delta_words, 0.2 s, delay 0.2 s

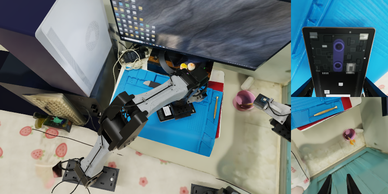R 412 583 164, 9 92 38, 58 -36 73, 26. L 130 770 259, 2 100 -2, 28 -3 -96, 80. Camera 807, 0 93 38, 100 0 0

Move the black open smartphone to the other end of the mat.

R right 0 tipaway 0 open 1 L left 52 up 32 away 23 tipaway 1 ccw 15 tipright 1 close 5
